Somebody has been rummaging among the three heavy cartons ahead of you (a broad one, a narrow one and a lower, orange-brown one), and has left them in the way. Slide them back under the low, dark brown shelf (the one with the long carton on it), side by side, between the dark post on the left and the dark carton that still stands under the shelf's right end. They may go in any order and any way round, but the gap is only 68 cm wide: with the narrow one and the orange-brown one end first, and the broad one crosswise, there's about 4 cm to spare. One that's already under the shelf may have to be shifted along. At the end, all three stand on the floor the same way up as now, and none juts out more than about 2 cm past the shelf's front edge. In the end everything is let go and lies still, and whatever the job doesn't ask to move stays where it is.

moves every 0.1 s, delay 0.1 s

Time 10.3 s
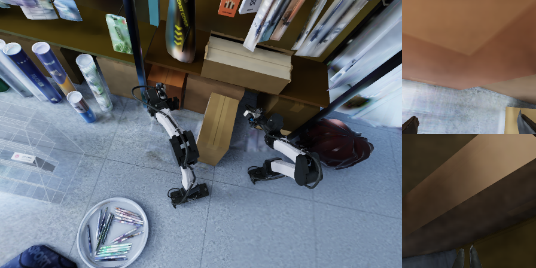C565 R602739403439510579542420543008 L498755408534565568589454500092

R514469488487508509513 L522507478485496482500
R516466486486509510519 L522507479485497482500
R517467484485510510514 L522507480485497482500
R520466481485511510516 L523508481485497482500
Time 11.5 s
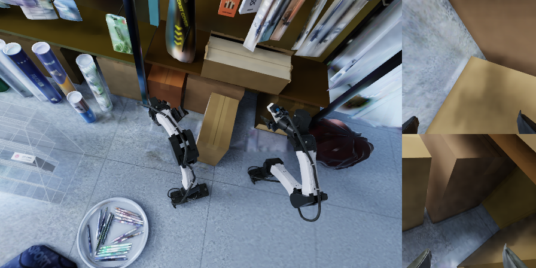C565 R618714381457545578570462561067 L515764387563568538555427540092

R517468487483514508513 L526520482480498480500
R516471490483513508509 L525519483481497481500
R509480496489509506505 L519515489486498486500
R506483498490507506510 L517512490487498487500
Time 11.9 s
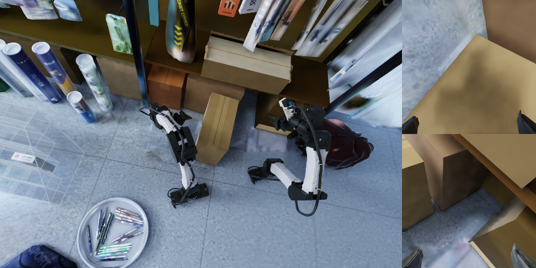C565 R624703375465557574580478555082 L522769381573562527540428556092

R506487495489507506509 L517511490488498487500
R506484496490507506500 L517513489487498487500
R503488497492505505500 L515512491489499489500
R501494500495503504500 L513510493490499490500
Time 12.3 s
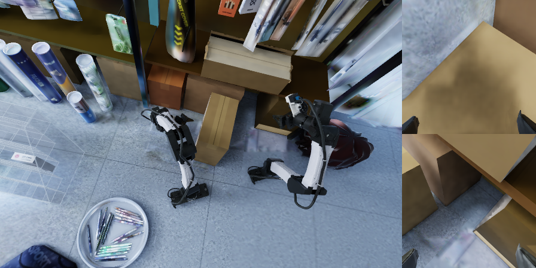C565 R627697373469563571586486550091 L526771377579557523531430564092

R499500501497501503500 L512509493491499491500
R498503501497500502500 L512510493491499491500
R497503500497500502500 L512510494491500491500
R498503500497500502500 L512510494491500491500
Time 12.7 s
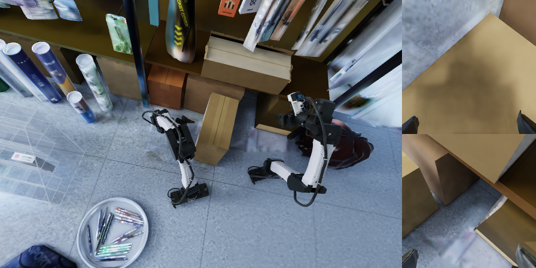C565 R628696373469564571587488548091 L528772375582553520526433569092

R498503501497500502500 L511510494492500492500
R498503501 L510508495493500493500
R498502501 L508507496494500495500
L506506498496500496500
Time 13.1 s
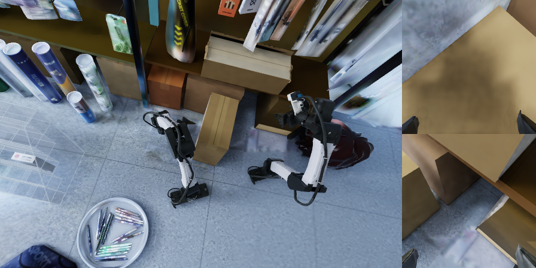C565 R628696373469565569587490548091 L530773374585549518522435573092

L505506498496500496500
L505506499496500497500
L505506499496500497500
L504505499497500497500
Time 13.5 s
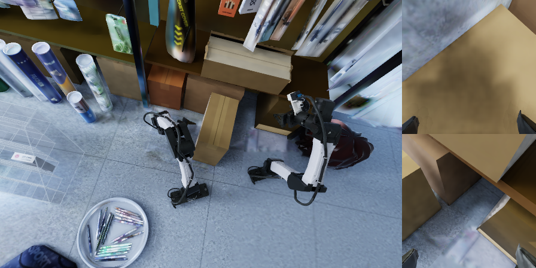C565 R628696373468565569587491549091 L531774373586548518521436574092

L502503499
hold
hold
hold
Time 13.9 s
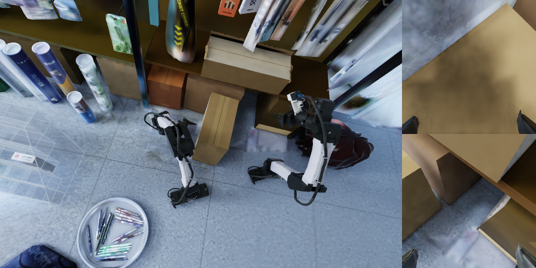C565 R628696373468565569587491549091 L532775373587547517519437576092

hold
L508500497500501500500
L515500495
L519498495500502500500
L518493496
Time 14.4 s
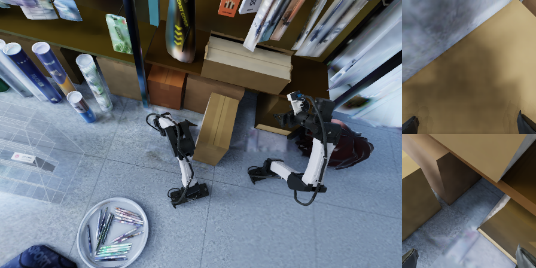C565 R628696373468565569587491549091 L535777371588546514519439577092

L516488498501501500500
L516485496500501498500
L524485495499502497500
L532485494499504496500
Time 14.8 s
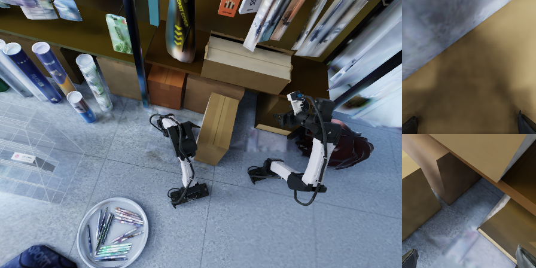C565 R628696373468565569587491549091 L538778370588546513521440577092

L541484493499506495500
L547485493500507494500
L552485492501508494500
L554484491500508494500
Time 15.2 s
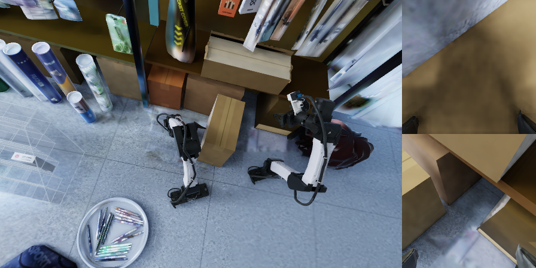C565 R628696373468565569587491549091 L547778369589545507524440577092

L541484492500506495500
L541484491499506495500
L541484491500506495500
L537484492501505495500
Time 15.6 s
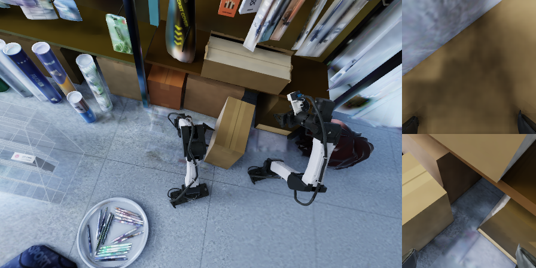C565 R628696373468565569587491549091 L559777367590543501528440575092

L538484490499506495500
L535484489499505495500
L533484491500505495500
L529484490499505495500
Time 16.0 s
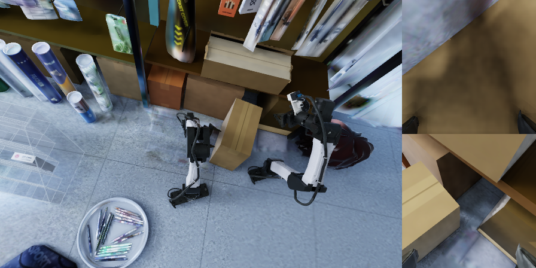C565 R628696373468565569587491549091 L568777366591542497530440574092

L526485491499504495500
L524485491500504495500
L522485491500504496500
L522485491500504496500
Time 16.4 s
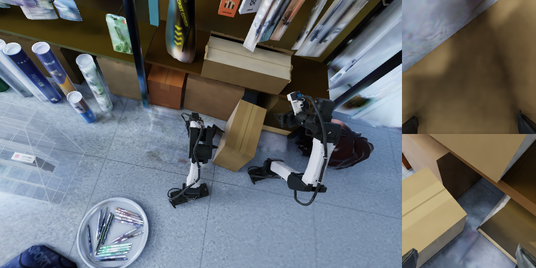C565 R628696373468565569587491549091 L572777365591541495531441574092

L521485491501504496500
L521485491501505496500
L520485491501505496500
L517486492502504496500
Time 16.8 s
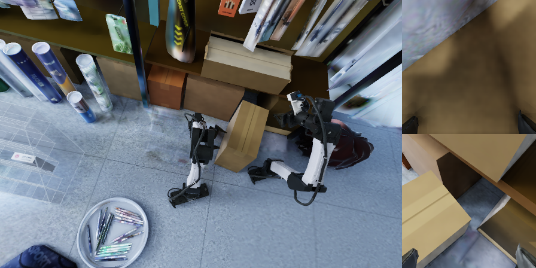C565 R628697373468565569587491549091 L575777364591541493532442575092

L514486493502504496500
L512486494502504497500
L512486495503504497500
L512486495503504497500
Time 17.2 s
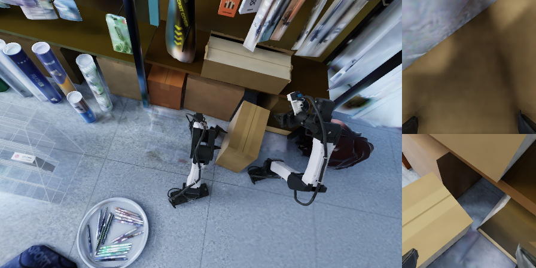C565 R628697373468565569587491549091 L576777364591540493532442575092

L512486495503504497500
L512486495503504497500
L512486495503503497500
L499492496504501502500
L487497495504498507500
L476494491509497514500
L468491487514497519500
L465487488520498523500
L462487489522498524500
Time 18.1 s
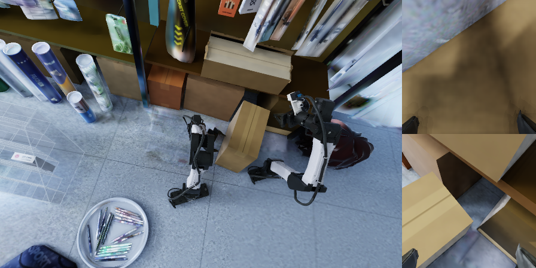C565 R628697373468565569587491549091 L571775358586550496536443574092

L463489484520498526500
L463491481519499527500
L464491478519499527500
L465492478519500527500
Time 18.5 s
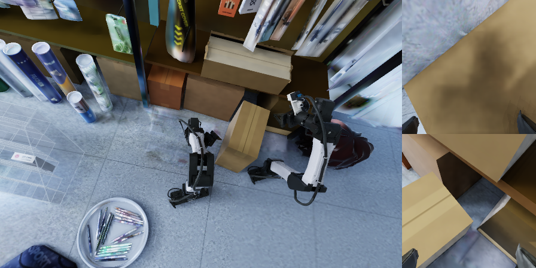C565 R628697373468565569587491549091 L562769351573567507548440564092

L467492475519500528500
L469492474519500528500
L471492474519501527500
L474492474519502527500
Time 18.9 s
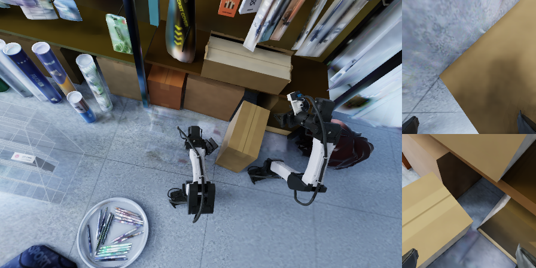C565 R628697373468565569587491549091 L554765340556580520562443554092

L479492475519503526500
L481492476519504525500
L487492481520504523500
L491491485520505521500
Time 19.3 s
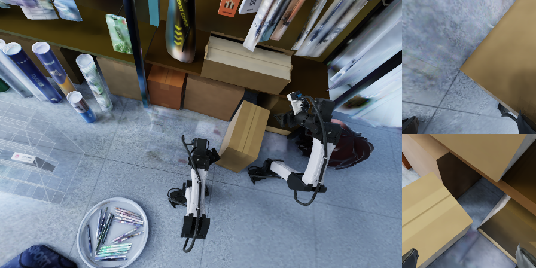C565 R628697373468565569587491549091 L551761329541585532578449536092

L498490491520503517500
L503489497520501513500
L508489504522499508500
L511487510524496503500
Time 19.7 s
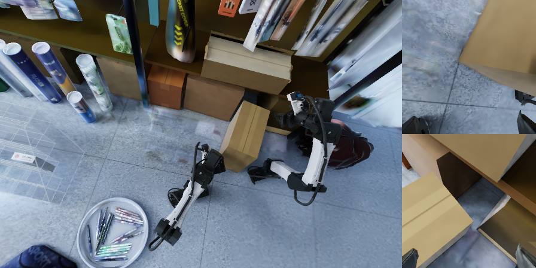C565 R628697373468565569587491549091 L557759321536584541589456510092

L513487512526494499500
L514486513527493495500
L513486514529491493500
L512486515530490491500
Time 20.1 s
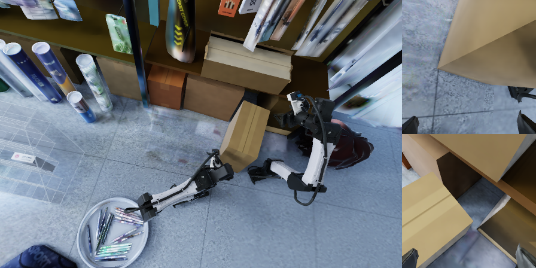C565 R628697373468565569587491549091 L566758319543573553589456490092

L513484516530489489500
L512483517528489489500
L506483516523489492500
L503486514519490495500
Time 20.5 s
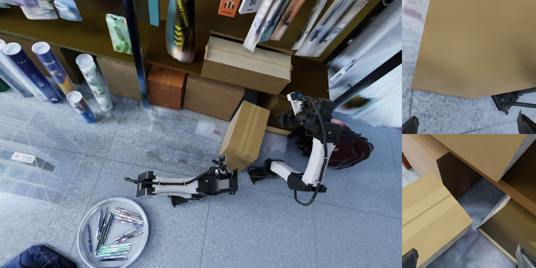C565 R627697373468565569587491549091 L575757318550554568584451477092

L504487511516491496500
L504488509514492496500
L503489508512493497500
L502489507511494496500
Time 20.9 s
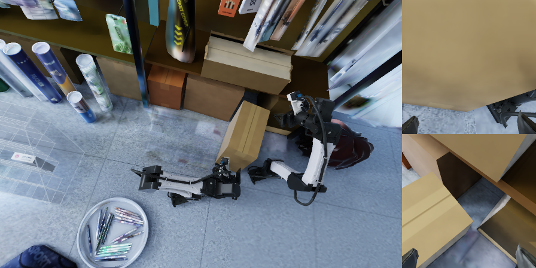C565 R627697373468565569587491549091 L579756319550544575584452473092

L502489506510494497500
L502490506510495498500
L502490506510495497500
L499490506509495498500
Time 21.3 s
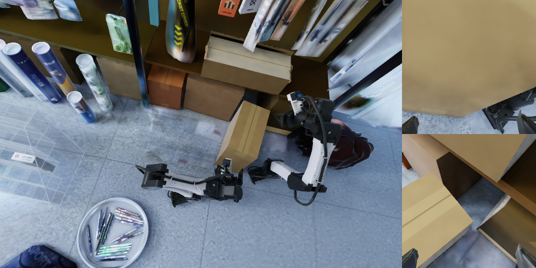C565 R628697373468565569587491549091 L582756319550539578583452471092

L496491506508495499500
L495491507506495498500
L496491507505496498500
L496491506505496498500
